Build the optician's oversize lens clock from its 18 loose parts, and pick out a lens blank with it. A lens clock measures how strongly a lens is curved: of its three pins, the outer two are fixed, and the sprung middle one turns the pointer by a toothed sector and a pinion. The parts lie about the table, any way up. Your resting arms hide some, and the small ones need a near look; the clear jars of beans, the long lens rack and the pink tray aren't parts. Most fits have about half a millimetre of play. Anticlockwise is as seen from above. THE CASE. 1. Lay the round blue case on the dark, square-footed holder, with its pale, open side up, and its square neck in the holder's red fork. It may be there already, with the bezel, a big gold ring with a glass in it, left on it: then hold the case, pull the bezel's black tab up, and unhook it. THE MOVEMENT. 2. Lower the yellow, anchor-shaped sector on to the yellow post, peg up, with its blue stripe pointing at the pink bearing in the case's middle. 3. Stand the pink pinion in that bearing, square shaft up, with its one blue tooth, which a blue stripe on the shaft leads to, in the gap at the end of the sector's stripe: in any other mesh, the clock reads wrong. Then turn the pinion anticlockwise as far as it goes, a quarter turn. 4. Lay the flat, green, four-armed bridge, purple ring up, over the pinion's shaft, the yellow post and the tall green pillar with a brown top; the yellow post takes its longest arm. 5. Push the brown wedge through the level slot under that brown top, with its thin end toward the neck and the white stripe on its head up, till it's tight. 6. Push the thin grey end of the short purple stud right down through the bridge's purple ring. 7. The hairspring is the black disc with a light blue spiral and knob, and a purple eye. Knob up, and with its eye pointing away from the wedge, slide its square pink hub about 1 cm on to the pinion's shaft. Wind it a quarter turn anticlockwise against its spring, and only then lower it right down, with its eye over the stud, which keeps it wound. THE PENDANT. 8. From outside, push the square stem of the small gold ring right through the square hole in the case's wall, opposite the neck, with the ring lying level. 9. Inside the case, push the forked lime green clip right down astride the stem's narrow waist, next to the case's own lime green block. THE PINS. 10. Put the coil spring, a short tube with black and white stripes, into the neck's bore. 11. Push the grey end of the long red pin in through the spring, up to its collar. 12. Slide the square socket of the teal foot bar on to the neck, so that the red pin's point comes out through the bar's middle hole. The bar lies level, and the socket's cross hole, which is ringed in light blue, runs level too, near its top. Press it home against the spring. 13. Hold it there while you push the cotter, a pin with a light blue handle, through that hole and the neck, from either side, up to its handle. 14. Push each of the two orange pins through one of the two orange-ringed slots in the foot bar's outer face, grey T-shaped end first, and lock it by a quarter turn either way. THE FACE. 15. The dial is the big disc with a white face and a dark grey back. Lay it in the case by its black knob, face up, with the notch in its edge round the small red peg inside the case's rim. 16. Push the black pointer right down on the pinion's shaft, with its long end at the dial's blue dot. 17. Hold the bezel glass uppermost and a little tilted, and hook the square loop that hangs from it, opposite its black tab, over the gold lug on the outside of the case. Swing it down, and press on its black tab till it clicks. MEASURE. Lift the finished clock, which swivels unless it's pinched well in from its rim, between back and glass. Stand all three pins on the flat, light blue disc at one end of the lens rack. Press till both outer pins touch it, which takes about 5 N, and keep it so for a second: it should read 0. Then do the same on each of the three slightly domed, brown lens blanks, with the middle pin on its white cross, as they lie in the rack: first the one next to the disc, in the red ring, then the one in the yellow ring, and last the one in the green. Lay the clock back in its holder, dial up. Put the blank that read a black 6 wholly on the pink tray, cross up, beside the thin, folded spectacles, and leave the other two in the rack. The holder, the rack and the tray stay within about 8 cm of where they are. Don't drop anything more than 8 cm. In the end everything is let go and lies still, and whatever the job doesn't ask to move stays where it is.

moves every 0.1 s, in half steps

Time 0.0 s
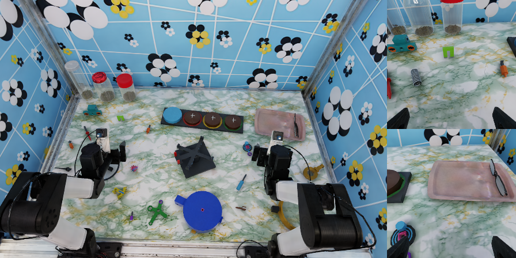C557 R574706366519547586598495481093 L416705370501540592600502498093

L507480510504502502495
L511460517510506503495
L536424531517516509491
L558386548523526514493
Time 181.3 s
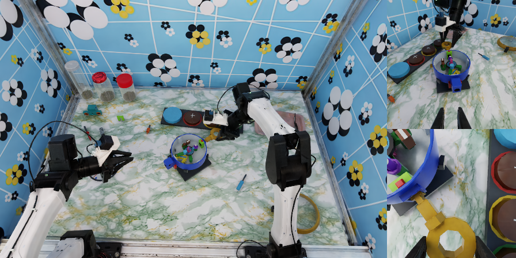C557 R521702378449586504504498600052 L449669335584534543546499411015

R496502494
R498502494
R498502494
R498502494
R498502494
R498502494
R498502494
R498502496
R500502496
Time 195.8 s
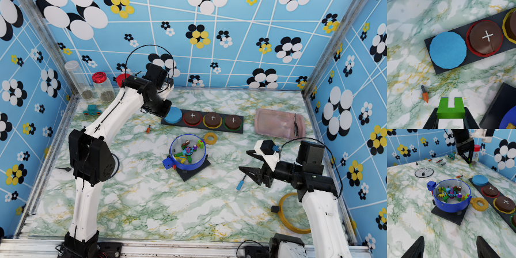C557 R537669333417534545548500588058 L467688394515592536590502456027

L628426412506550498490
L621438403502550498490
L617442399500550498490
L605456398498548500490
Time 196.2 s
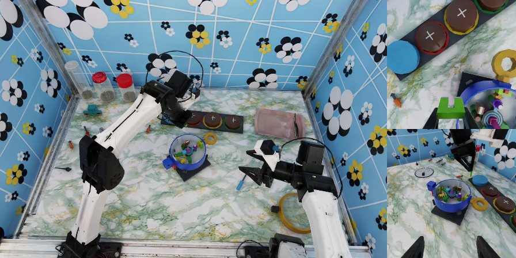C557 R537669333417534545548500588058 L490683378524593529573503432027

L595470399496546502490
L566498421494536502490
L546516442494526502490
L524526470496514500490
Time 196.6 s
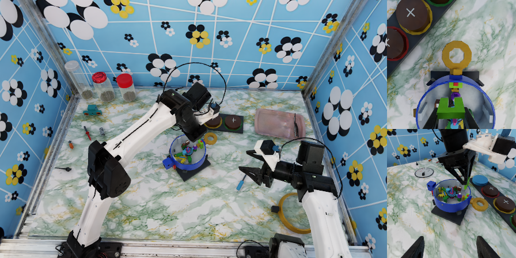C557 R537669333417534545548500588058 L501685364524595520559502419027

L511526487498508498490
L512502501504504494490
L515480507507502489490
L515466509509502489490
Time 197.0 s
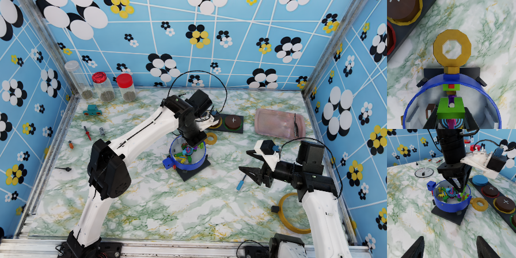C557 R537669333417534545548500588058 L500691363522596517558501418027

L513466507507502489490
L508466505505502492490
L508466505505502492490
L508468505505502492490
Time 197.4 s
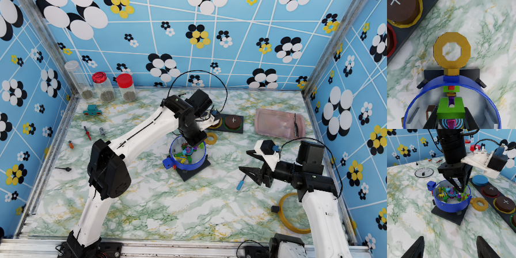C557 R537669333417534545548500588058 L501691363523596517557501418027

L508470503505500492490
L506476504506500494490
L504484504
L502496504
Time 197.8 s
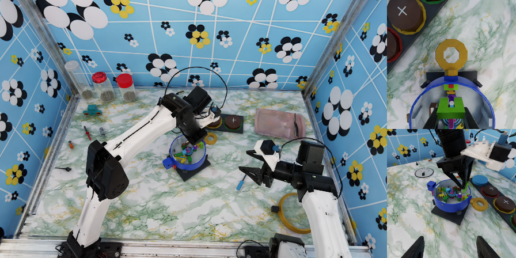C557 R537669333417534545548500588058 L502687364526594520557501418027

L502504502
L500508500
L500508500
L500508500
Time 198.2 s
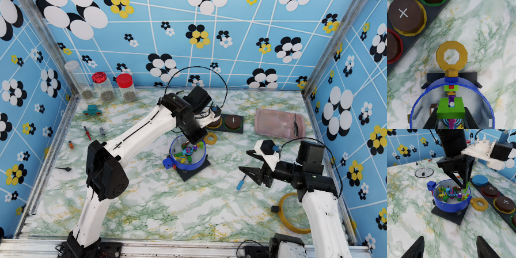C557 R537669333417534545548500588058 L502686364527594521557502418027

L498508500
L498508498
L498508498
L498508498
L498508498
L498516498
L498522498
L498518500
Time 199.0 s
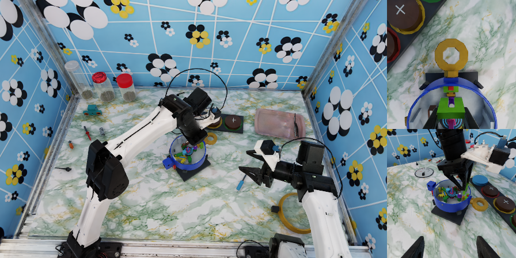C557 R537669333417534545548500588058 L502689364526595519557501418027

L500512502
L502508504
L500512502
L500510502
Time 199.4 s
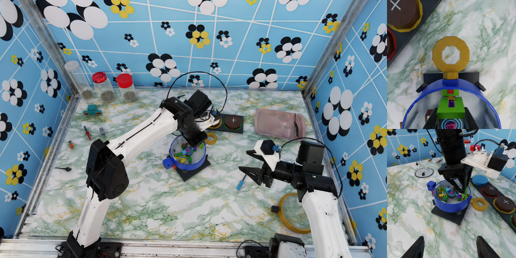C557 R537669333417534545548500588058 L502692364526595519557501418027

L500508502
hold
hold
L500490500
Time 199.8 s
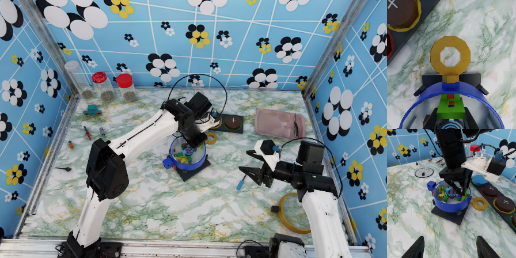C557 R537669333417534545548500588058 L502694364526595519557501418027

L500490500
L498490500
L498492500
L500496500
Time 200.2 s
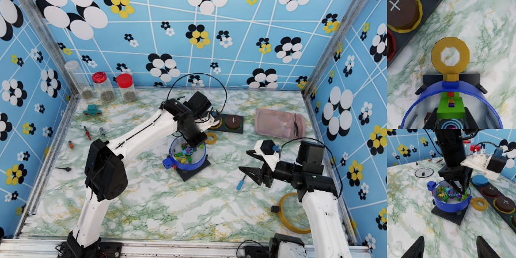C557 R537669333417534545548500588058 L502693364526594520557501418027

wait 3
L500506500498502500490
L500508500
L500512500
L502514500
L502520500
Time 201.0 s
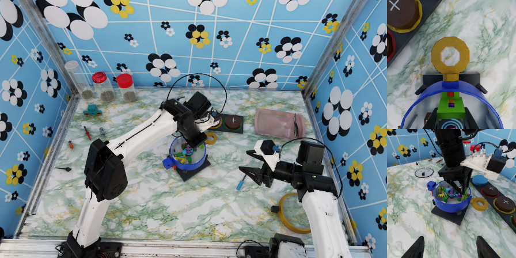C557 R537669333417534545548500588058 L502693364526594520557501418027

L502520500
L502526500
L502526500
L502520500
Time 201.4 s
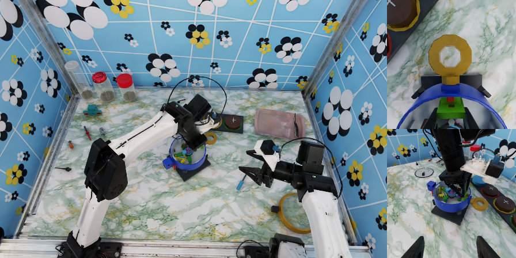C557 R537669333417534545548500588058 L502696364526594520557501418027

L502516500
L502518500
L502518500
L502520500
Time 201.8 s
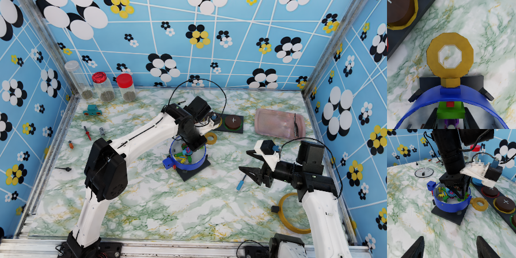C557 R537669333417534545548500588058 L502698364526594520557501418027

L502520500
L502516500
L502510500
L502510500
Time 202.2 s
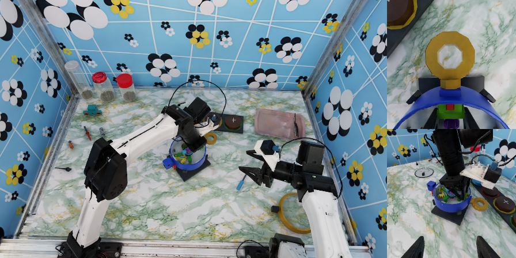C557 R537669333417534545548500588058 L502700364526594520557501418027

L502510500
L502510500
L502510500
L502508500
L502508500
L502508500
L502508500
L502508500
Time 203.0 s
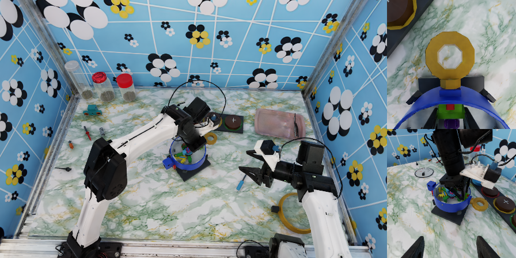C557 R537669333417534545548500588058 L502700364527594520556501417027

L502508500
L502508500
L502508500
L500506500
L500502500
L500502500500500500514
L500502500500500500506
L500502500500500500505
hold
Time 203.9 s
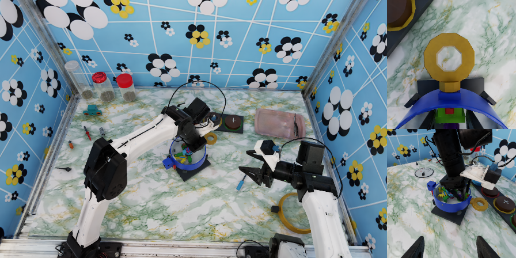C557 R537669333417534545548500588058 L503700364528594520556500417033

L496496498
L496498498
L496498498
L496498498
L496498498
L496496498
L498496500
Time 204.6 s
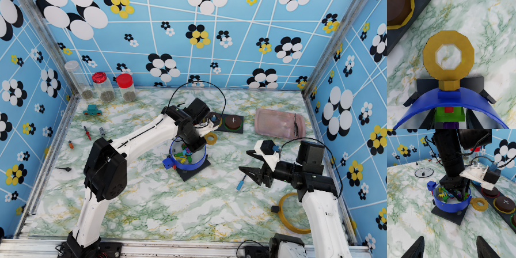C557 R537669333417534545548500588058 L502701364527594519556500417033

L500496502
L500496504
L500498504
hold
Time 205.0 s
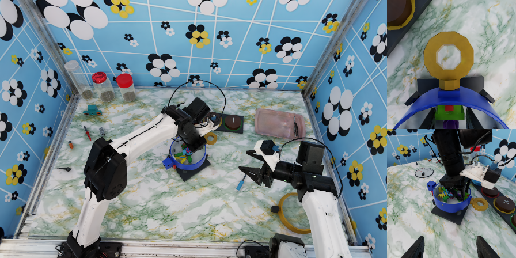C557 R537669333417534545548500588058 L502700364528594519556500417033

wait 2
L492480497
L487460491
L479436488
L471414488502498500500
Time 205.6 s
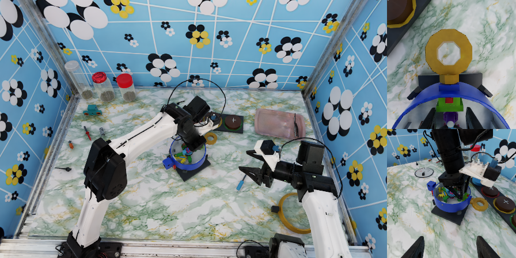C557 R537669333417534545548500588058 L502698363526595518556500417033

L447404510508484493500
L424398534511472489500
L388414561513454489500
L367440576511442489500
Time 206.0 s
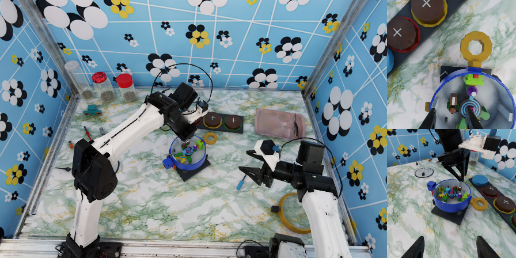C557 R537669333417534545548500588058 L490685370527593526567501426033

L351474575507436491500
L351492574507432491500
L353498565507432491500
L354494561511432491500
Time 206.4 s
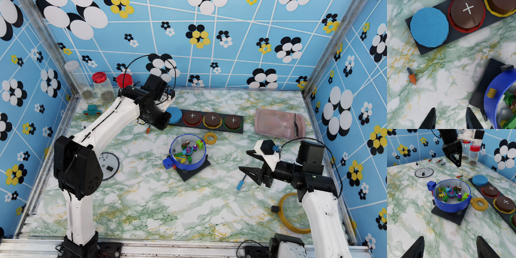C557 R537669333417534545548500588058 L468688380518593531586500450033

L351494551513432491500
L349498544513432491500
L346504532512432493500
L346508526512432495500
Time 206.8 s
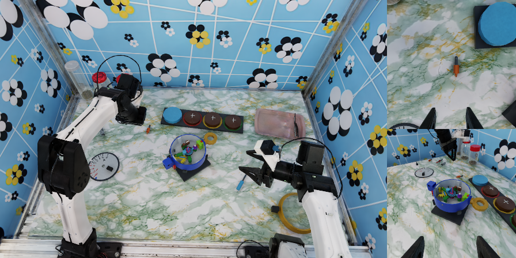C557 R537669333417534545548500588058 L439693387506593536599499487033

L346516512510432495504
L348522502510432497500
L355530487508434497500
L360534481506438500500
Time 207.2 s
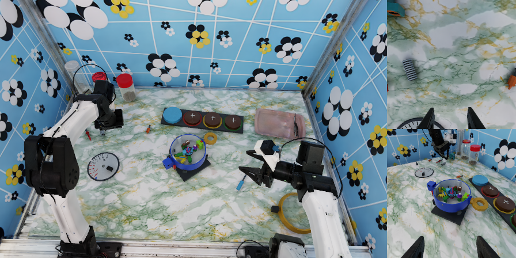C557 R537669333417534545548500588058 L417700386495594534598499517036

L392540482504450500500
L419542486504460500500
L454540498504476502500
L474542504504486502500
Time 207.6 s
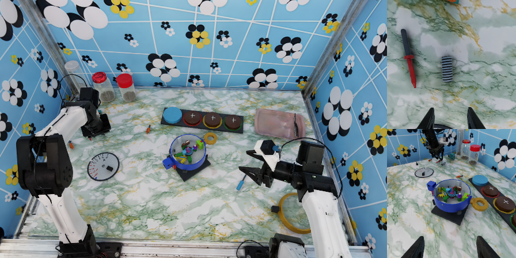C557 R537669333417534545548500588058 L401708383488594530592499540036

L486532507504492502500
L492524503
L496512500
L496508498
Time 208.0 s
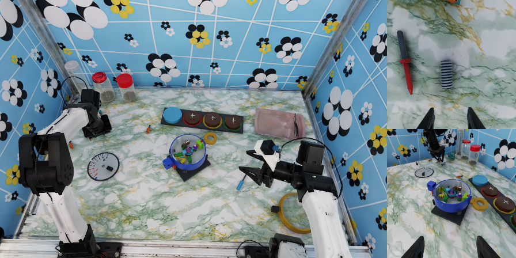C557 R537669333417534545548500588058 L401710384488594531591498541036

L496508496
L496510496
L496508496
L498504498
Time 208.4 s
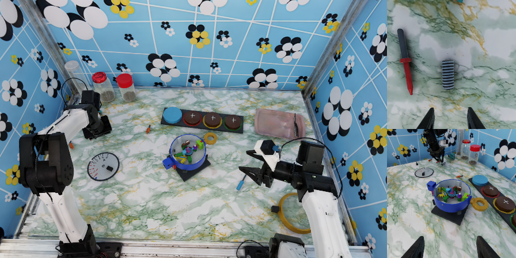C557 R537669333417534545548500588058 L401711384487594531591499542036

hold
hold
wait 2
L496512506500498502500
L493524511502494502500
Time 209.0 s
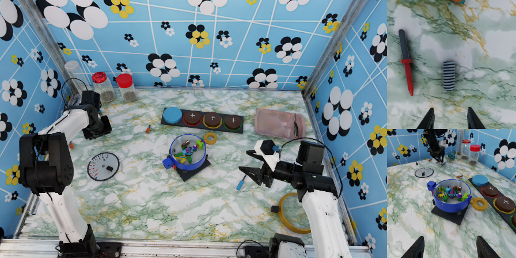C557 R537669333417534545548500588058 L401711384486594532591499542036

L493528513502494502500
L493532511
L493528511502496502500
L493524513
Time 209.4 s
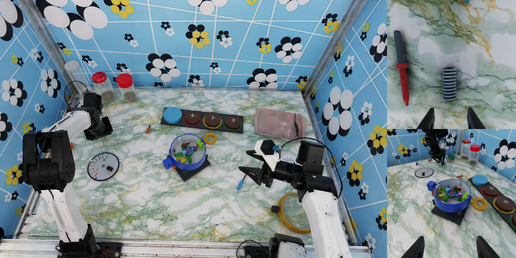C557 R537669333417534545548500588058 L400716386484593533590499545036

L493522511
L495522510
L495522508
L492524507
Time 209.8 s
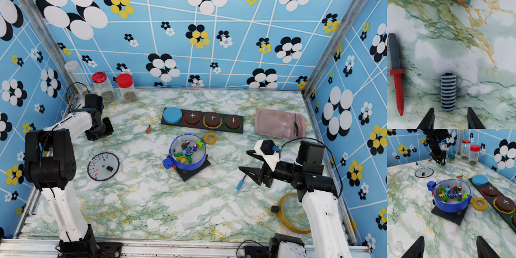C557 R537669333417534545548500588058 L399718387484593533589499545036

L494520504
L494514502
L494508500
L494506500
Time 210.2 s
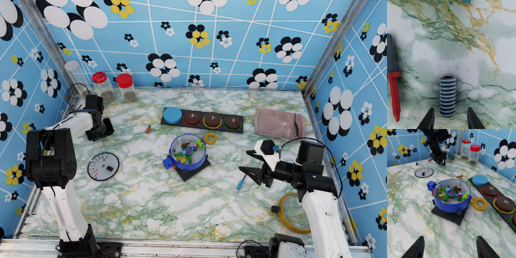C557 R537669333417534545548500588058 L399719388484593534589499545036

L496508500
L496508500
L496506500
L498504500
hold
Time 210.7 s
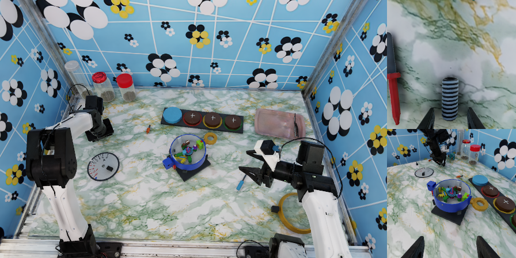C557 R537669333417534545548500588058 L399721388484593533589500545036

hold
L500498502500500500463
L500498502500500500463
L500498502500500500484
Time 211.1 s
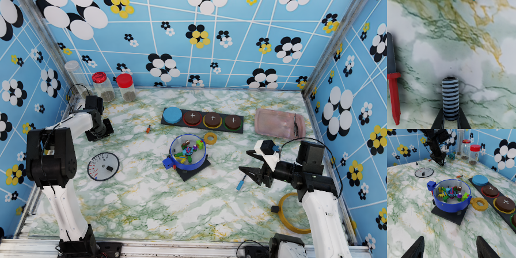C557 R537669333417534545548500588058 L399721388484593533589500545015

L500498502500500500486
L500498502500500500486
L500498502500500500486
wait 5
L502478498
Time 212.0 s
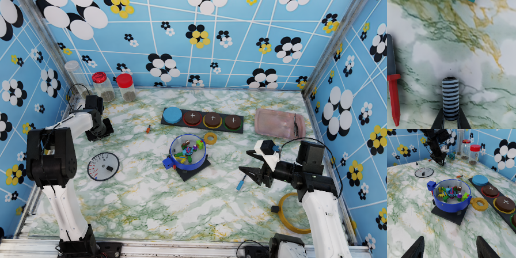C557 R537669333417534545548500588058 L399720388484593533589500546015

L502458498
L519438493500508500490
L539424487500518500490
L580420470498538500490
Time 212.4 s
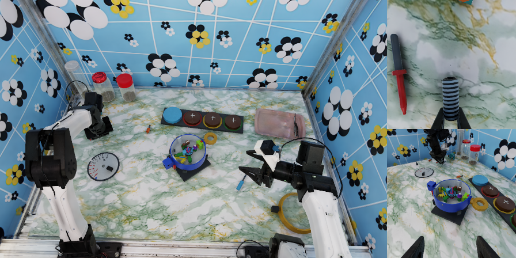C557 R537669333417534545548500588058 L400716387484594530590501543015

L617414459500556500490
L642416447500570498490
L649430428498576496490
L640444409494578496490
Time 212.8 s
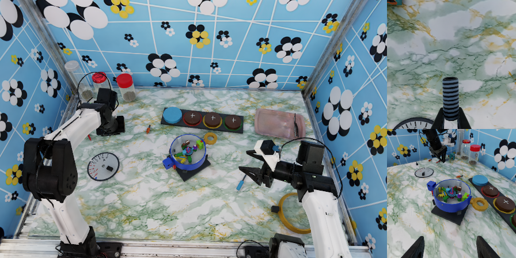C557 R537669333417534545548500588058 L420704381494593535599502512015

L633452400492580497490
L626454390494582496490
L624452384496582496490
L615456373496584496490
